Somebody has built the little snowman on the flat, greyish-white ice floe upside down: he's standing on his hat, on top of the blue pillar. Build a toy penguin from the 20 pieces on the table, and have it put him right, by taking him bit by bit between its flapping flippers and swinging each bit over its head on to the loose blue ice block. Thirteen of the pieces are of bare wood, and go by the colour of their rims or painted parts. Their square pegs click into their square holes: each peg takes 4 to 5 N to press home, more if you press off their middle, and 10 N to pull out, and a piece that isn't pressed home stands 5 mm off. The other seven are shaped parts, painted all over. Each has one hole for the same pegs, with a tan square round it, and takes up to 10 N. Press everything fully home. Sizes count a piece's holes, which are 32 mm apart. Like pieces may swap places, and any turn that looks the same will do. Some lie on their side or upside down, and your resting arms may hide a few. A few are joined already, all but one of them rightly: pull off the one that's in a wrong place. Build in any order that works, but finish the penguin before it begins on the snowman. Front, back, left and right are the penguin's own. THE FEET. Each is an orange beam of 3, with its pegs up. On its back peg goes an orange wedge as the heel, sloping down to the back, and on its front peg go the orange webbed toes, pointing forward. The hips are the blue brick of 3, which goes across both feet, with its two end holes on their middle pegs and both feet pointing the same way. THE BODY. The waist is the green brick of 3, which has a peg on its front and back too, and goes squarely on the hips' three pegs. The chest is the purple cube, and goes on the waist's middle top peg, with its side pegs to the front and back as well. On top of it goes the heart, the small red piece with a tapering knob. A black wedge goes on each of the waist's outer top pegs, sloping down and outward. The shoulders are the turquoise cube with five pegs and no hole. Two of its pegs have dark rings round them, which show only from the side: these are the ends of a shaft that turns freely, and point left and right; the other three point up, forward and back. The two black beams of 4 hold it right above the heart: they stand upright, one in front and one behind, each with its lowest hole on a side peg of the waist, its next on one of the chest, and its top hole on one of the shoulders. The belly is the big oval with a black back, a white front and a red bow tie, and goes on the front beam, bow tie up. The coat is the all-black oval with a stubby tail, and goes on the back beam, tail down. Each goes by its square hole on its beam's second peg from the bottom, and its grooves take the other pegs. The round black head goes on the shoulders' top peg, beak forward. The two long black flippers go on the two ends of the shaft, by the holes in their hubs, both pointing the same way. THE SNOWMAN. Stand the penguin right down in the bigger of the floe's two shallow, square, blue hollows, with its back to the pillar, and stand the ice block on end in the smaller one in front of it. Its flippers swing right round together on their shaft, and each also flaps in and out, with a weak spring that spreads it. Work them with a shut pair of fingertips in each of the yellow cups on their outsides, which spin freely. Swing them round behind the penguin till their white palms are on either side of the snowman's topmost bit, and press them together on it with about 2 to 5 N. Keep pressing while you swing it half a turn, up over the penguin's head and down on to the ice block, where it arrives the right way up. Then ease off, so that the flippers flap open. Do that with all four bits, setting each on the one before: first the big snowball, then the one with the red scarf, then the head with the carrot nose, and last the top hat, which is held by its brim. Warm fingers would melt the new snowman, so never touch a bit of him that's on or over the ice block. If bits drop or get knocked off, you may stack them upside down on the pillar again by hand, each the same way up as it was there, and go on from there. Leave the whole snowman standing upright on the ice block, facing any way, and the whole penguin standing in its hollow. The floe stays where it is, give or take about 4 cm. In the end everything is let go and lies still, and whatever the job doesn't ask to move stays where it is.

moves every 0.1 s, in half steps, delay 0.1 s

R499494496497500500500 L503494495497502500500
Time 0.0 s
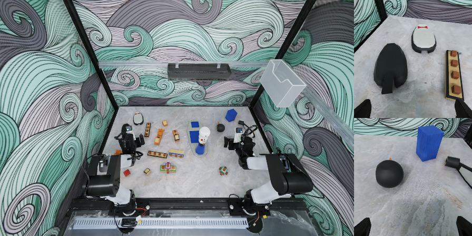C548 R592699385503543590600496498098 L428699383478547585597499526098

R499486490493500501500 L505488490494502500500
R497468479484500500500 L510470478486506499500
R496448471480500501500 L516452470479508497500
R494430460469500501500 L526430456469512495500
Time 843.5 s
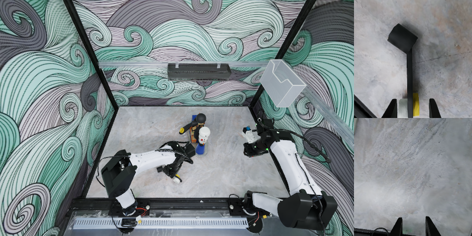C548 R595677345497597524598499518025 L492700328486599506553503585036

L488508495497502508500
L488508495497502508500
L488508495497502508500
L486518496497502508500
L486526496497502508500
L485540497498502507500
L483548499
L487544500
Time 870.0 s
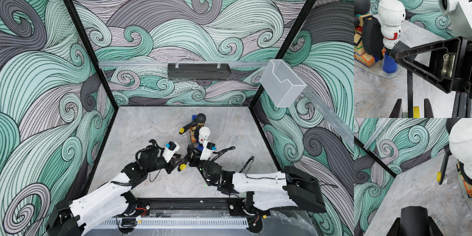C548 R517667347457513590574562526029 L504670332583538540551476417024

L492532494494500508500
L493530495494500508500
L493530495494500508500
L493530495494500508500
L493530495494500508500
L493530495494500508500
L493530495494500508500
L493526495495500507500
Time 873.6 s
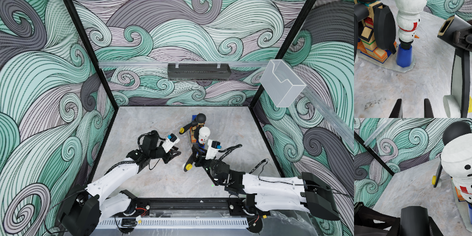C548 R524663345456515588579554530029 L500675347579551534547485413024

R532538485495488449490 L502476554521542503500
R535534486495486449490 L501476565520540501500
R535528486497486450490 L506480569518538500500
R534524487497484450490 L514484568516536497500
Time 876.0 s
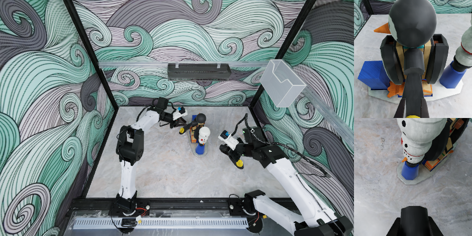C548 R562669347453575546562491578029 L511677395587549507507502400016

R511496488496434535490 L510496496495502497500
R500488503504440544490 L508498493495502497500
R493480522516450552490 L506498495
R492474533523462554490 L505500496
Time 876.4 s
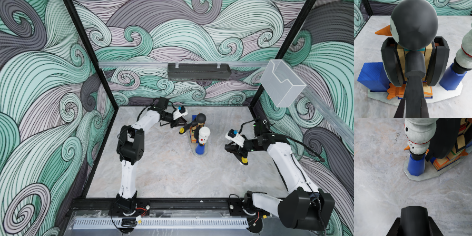C548 R569672350438573531545501589029 L512677395587548506507500400016

R485472550523468551490 L505500496
R478472566522470544490 L505500496
R476472558516476534490 L503500497
R472478559511476525490 L503500497
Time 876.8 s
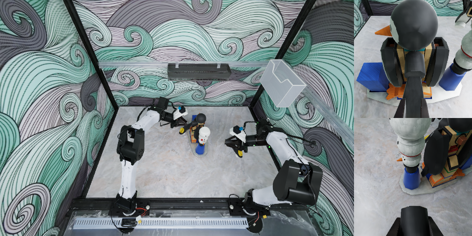C548 R570674361421555525530500595029 L512677395588548506507500400016

R466482559506476519490 L503500497
R461490571500472516490 L503500497
R467496544493480514490 L503498497
R467498542491480513490 L503498497
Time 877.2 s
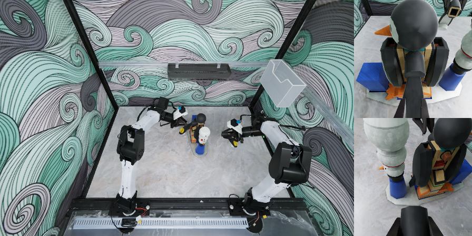C548 R568673374416551520520493598029 L512677395588548505506499400016

R466498540488478513490 L503500497
R462500560488474513490
R468504536485480513490
R467504529482480513490
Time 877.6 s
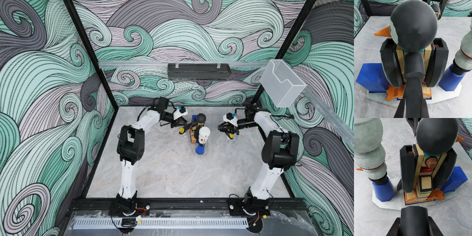C548 R565674385415551514511491599029 L512677395588548505506499400016

R467500523482480513490
R466498534482480513490
R469506519479482513490
R463504500476486512490
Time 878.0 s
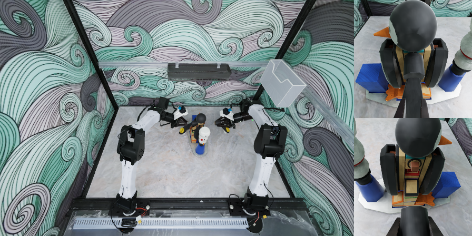C548 R562676397414551506501489599029 L512677395588548505506499400016

R461500489476490512490
R457498484478492511490
R461498486479494513490
R468502488478496511490
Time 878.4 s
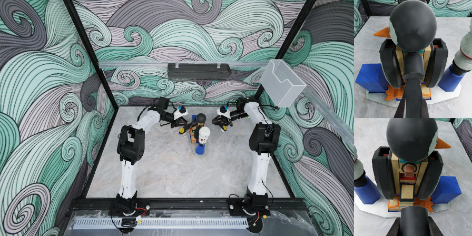C548 R558676399414551502496489599029 L512677395588548505506499400016

R473502487478498511490
R470502484478498511490
R467500481478500511490
R466500482478500511490
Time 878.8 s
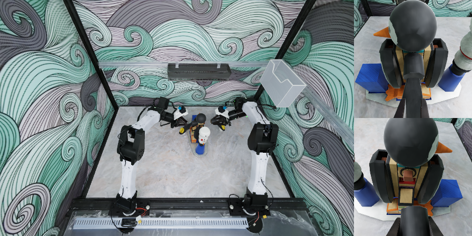C548 R556676399414551500494490599029 L512677395588548505506499400016

R471500482479500513490
R478496484481500511490
R483496483481500511490
R484496482481500511490
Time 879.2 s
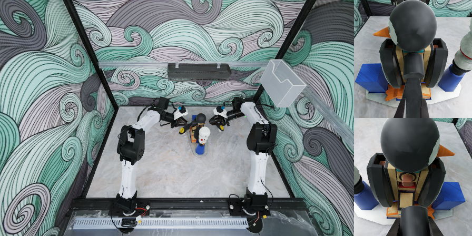C548 R554677399414551500494491599029 L512677395588548505506499400016

R484498482482500510490
R484496482482500510490
R484498482482500510490
R484496482482500510490
R484496482481500511490
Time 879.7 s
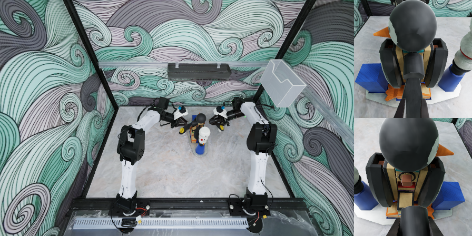C548 R554677400414551500495491599029 L512677395588548505506499400016

R484496479481498511490
R484496479482498510490
R484496479482498510490
R484496479482498510490
R479494473476498515490
R475494468472498516490
R474494467470498518490
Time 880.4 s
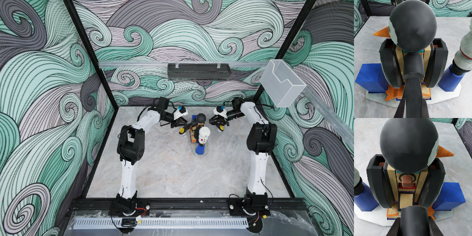C548 R554676399413549499495493600029 L512677395588548505506499400016

R478498471473498515490
R485502476476498512490
R493506485482500507490
R496510493487500503490
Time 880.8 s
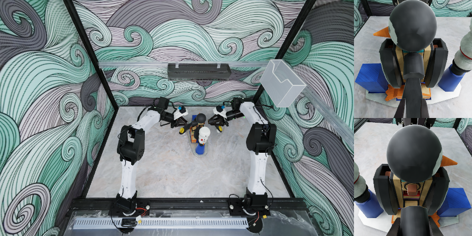C548 R552675397411546497495496600029 L512677395588548505506499400016

R500510497493500501490
R502510499
R502510499494500500490
R502510496492500499490
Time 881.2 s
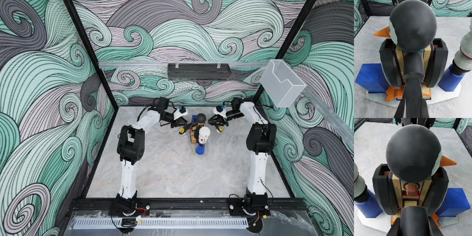C548 R552675398411546497495495600029 L512677395588548505506499400016

R500510494492500499490
R502510493490500501490
R502510493490500501490
R501510492489500499490
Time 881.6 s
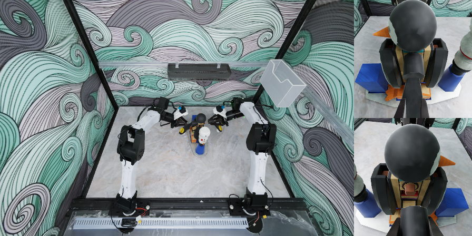C548 R552675398411546498495494600029 L512677395588548505506499400016

R501510492489500499490
R501510492489500499490
R501510492489500499490
R501510492489500499490
R501510492489500499490
R501510492489500499490
R501510492489500499490
R502510493490500501490
R502510493489500499490
R501510492489500499490
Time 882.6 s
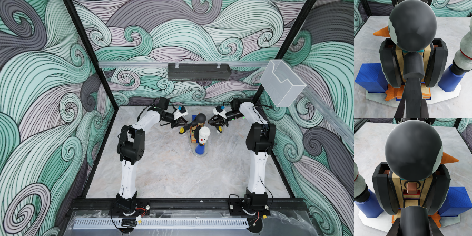C548 R552676398411546496495497600029 L512677395588548505506499400016

R502506493492500499490
R502502496
R500498500500500500490
R500492503506500500490
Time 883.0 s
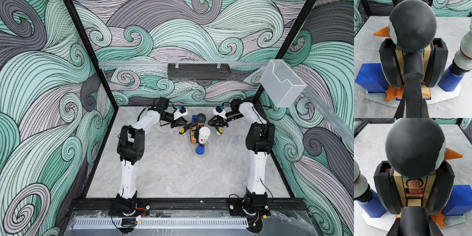C548 R552677397412546494494501600029 L512677395588548505506499400016

R500492503506500500490
R500494503506500500490
R500494503
R500494503
R500494503
R500494503
R500494503
R501494502
R501494502
R501494502
R500494503
R500494503
R500492503
R494492502 L507498499
R491492502 L513498500
R491492502 L514498501
R486492502506498500490 L515498503
R480490499506498500490 L517496507
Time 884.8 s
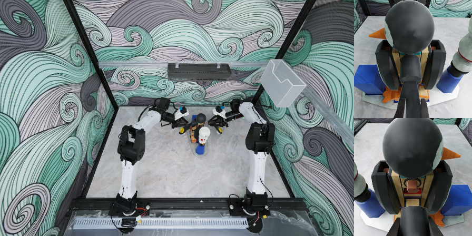C548 R552677397412546495495500600029 L514677394588548503505497400016

R480490499 L515492508
R480490499 L512490511506498500500
R482488497504498502490 L506490513508498501500
R485488497 L503488516508498501500
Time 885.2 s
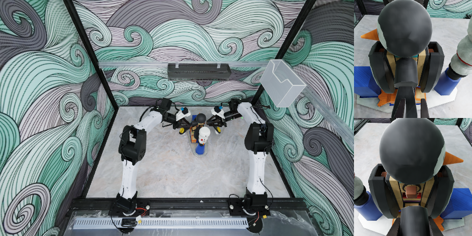C548 R550678398412547495494500600029 L516678392588548502505495400016

R489486496 L502488517508496501500
R490486498 L502488517508496501500
R493486498 L502486517510496499500
R493486498 L502488517510498499500
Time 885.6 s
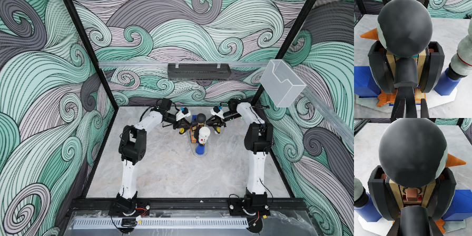C548 R549678397412547494493500600029 L516678393588548502505495400016

R493486498 L500488516508498501500
R493486498 L500488516508498501500
R493486498 L500488516508498501500
R493486498 L502486514508498501500
R493486498 L502486514508498501500
R493486498 L500486516508498501500
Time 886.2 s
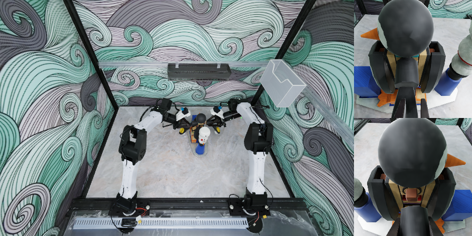C548 R549678398412547494493500600029 L516678393588548502505495400016

R495486497 L500486516508498501500
R497486497 L502486514508498501500
R499486496 L500486513508498501500
R499486496 L500486513508498501500
